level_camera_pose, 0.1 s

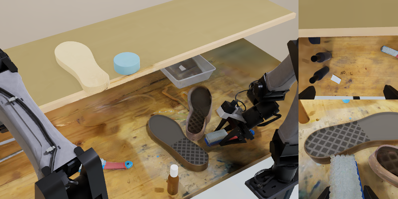R 226 808 782, -81 55 -19, -23 0 97, 43. L -325 543 545, -24 90 37, 86 1 52, 92. Camera 854, 0 64 77, 100 0 0
R557702446419555481477500597043 L419636386476590537586501552092

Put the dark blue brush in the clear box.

R556701446418554480477500597036
